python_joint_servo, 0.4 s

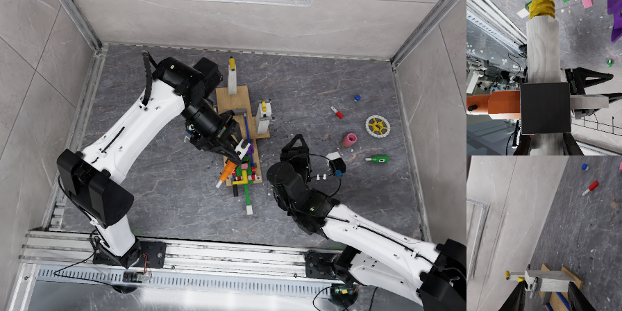R joints 52 75 33 9 60 95, 307 -155 171, 94 -22 -28, -34 -35 -87, 43. L joints -30 110 108 -91 54 -96, 242 12 247, -43 -69 -58, 89 -43 -14, 26. Camera 23 20 829, 34 1 -94, 6 -100 1
right.servo_j([0.906, 1.314, 0.579, 0.154, 1.054, 1.660])
right.gripper.move(0.043)
left.servo_j([-0.519, 1.928, 1.883, -1.588, 0.946, -1.675])
left.gripper.move(0.026)

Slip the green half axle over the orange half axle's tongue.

right.servo_j([0.742, 1.368, 0.641, -0.038, 1.001, 1.596])
right.gripper.move(0.044)
left.servo_j([-0.519, 1.928, 1.883, -1.588, 0.947, -1.675])
left.gripper.move(0.012)
